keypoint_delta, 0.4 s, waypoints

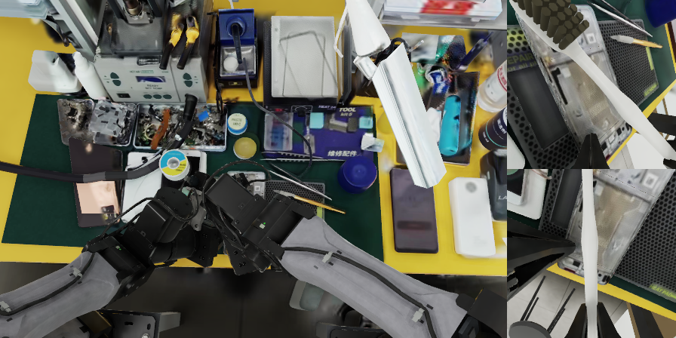R 1 745 87, -12 99 2, 92 10 37, 10. L -49 790 118, 66 72 21, 73 -57 -37, 0. Camera 815, 0 96 29, 100 0 0

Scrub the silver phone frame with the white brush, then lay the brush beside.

R507508492518503492508500488 L499502499496504502496503502
